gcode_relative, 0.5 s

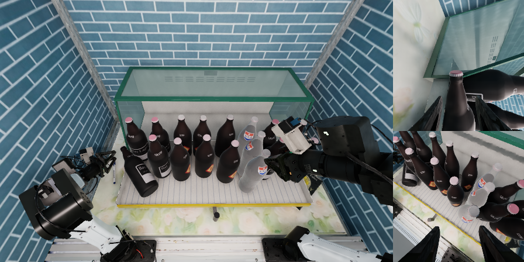R 192 -175 387, 58 39 -71, 56 -83 1, 59. L 354 438 127, 83 -52 -22, 9 -27 96, 49. Camera -61 61 798, 65 -2 -76, -1 -100 1

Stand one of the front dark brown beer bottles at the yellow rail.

T1 G91 G1 X0.0 Y0.0 Z0.0 A0.0 B0.0 C0.0 S59.4
T2 G91 G1 X-0.8 Y-0.9 Z-0.6 A-0.5 B0.1 C-0.1 S48.0
